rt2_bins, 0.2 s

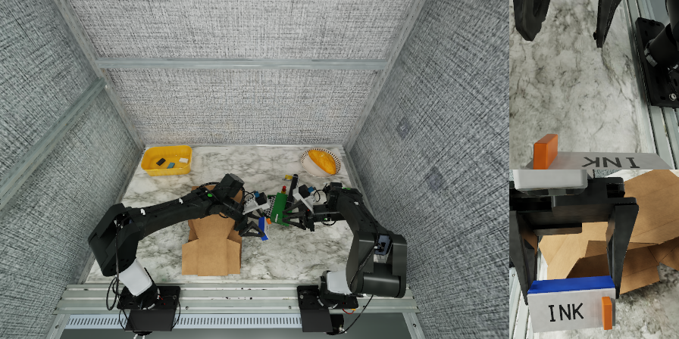R 218 -166 197, 6 95 -29, 94 -16 -31, 32. L 195 -80 168, -24 -81 -54, -94 6 33, 72. Camera -125 -52 873, 63 -1 -78, 0 -100 0

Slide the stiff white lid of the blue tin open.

0 128 128 128 127 128 128 168 132 130 131 125 129 127 89
